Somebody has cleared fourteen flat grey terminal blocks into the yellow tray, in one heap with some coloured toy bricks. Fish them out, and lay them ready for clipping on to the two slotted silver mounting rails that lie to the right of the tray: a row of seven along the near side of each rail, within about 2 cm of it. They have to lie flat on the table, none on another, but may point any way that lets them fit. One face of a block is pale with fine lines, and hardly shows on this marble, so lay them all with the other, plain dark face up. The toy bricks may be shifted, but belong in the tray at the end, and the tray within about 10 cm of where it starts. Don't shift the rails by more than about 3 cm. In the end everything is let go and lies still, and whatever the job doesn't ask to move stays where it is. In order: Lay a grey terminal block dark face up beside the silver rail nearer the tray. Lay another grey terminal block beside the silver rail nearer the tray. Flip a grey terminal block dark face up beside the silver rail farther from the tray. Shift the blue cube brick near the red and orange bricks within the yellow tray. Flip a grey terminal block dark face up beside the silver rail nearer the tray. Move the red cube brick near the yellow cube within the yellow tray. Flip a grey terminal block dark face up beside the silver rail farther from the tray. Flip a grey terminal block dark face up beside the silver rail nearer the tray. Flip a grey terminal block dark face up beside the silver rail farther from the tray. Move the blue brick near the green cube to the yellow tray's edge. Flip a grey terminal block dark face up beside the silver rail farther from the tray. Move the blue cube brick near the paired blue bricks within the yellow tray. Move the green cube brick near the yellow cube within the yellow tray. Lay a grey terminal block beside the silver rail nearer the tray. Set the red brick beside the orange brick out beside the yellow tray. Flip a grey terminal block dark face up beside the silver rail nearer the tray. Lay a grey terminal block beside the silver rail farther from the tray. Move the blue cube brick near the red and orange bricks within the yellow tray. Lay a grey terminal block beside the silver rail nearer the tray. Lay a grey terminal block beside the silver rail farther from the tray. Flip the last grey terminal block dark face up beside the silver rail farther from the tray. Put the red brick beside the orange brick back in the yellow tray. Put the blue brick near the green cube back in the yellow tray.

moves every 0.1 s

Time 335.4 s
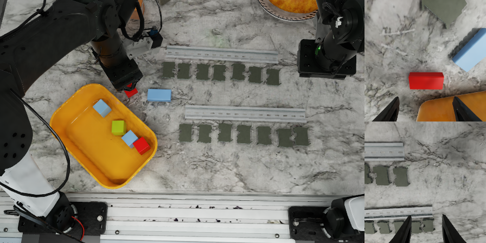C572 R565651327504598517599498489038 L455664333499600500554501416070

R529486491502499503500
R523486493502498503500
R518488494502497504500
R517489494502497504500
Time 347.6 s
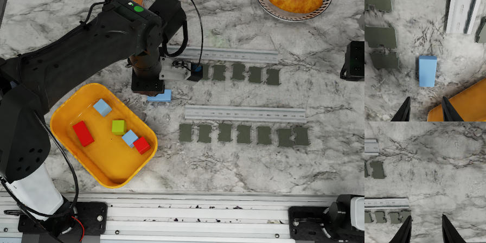C572 R581645323500598519599502490038 L474662326497600503497503400041

L510506496498502497500
L508508494497502498500
L507507493497502498500
L506505492497502499500
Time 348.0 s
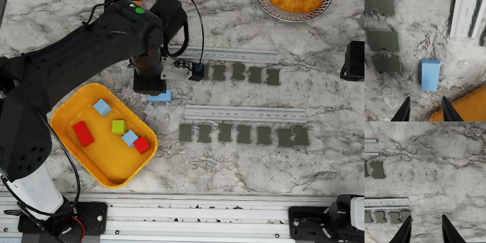C572 R581645323500598519599502490038 L474663327498600504497504400041

L506503492497502499500
L506502492497502499500
L506502492497502499500
L505502491497502499500
L505502492497502499500
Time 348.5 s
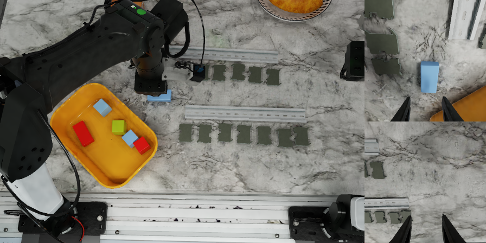C572 R581645323500598519599502490038 L475664326499600504496504400041

L503502494497501500500
L501501496
L500500497
L499498499
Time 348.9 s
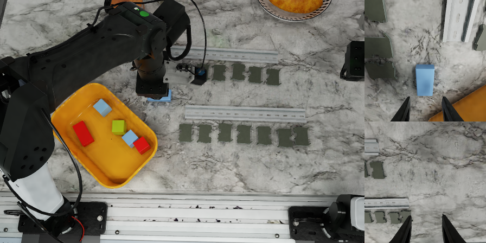C572 R581645323500598519599502490038 L476665324499600501495501400041

L500497500
L500497501
L501497501
L501497502
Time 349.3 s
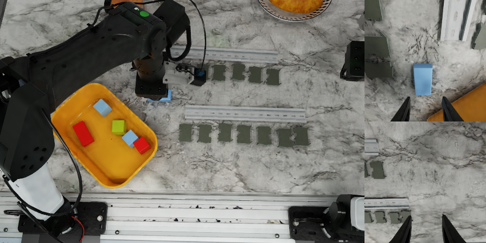C572 R581645323500598519599502490038 L475665324498600500495500400041

L501497503
L501498502
L501499502
hold
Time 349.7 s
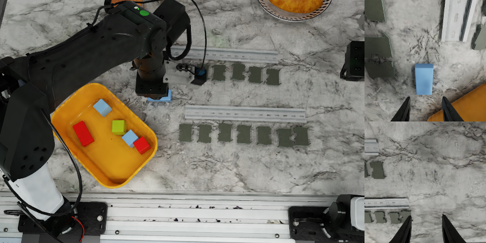C572 R581645323500598519599502490038 L476664324499600501495501400041

hold
L500507502500500492500
L500514503500501486500
L500515502500501487500
L500511504502501490500
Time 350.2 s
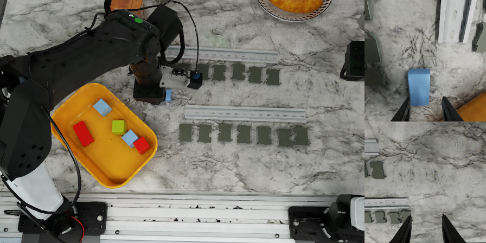C572 R581645323500598519599502490038 L475670323505600497495498400041

L505506508504501492500
L504506505503501494500
L502507504502501496500
L500506503502500497500
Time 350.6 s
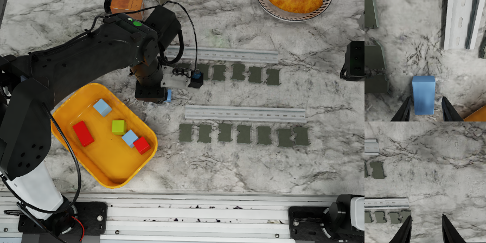C572 R581645323500598519599502490038 L477671324510600500494500400041

L499508502
L498510500
L498511500
L498511500
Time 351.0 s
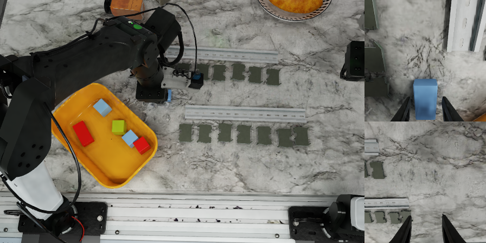C572 R581645323500598519599502490038 L477673325511599501494502400041

L498509500
L498508500
L497507499
L497507498
L496507498
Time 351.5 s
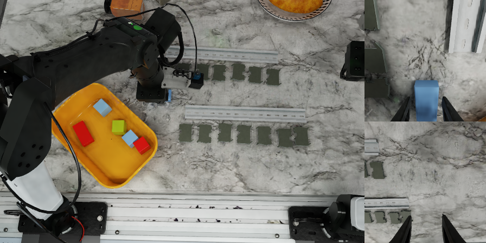C572 R581645323500598519599502490038 L477673325511599501494502400041

L496507498
L497506498
L498504500
L499503500
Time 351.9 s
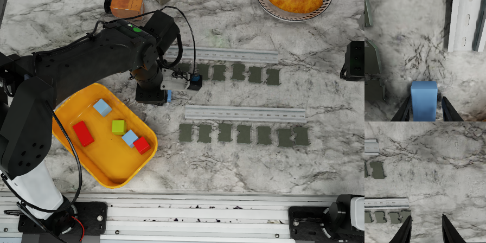C572 R581645323500598519599502490038 L477675325511599500495501400041

hold
hold
hold
hold
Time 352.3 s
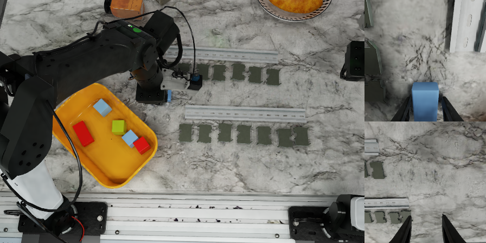C572 R581645323500598519599502490038 L477675325511599501494501400041

L499500500500500500479
R500499500 L499500500500500500479
L498491499500500500488
L497482499500500500492
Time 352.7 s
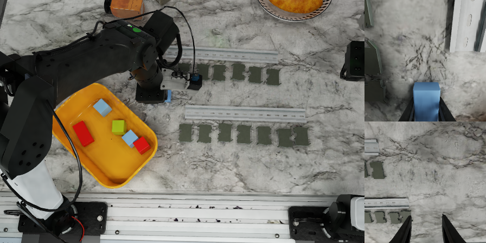C572 R581645323500598519599502490038 L477675325512599500494501400028

L496467496500500501492
L496453495501500500492
L498450497
L496447491503500499490
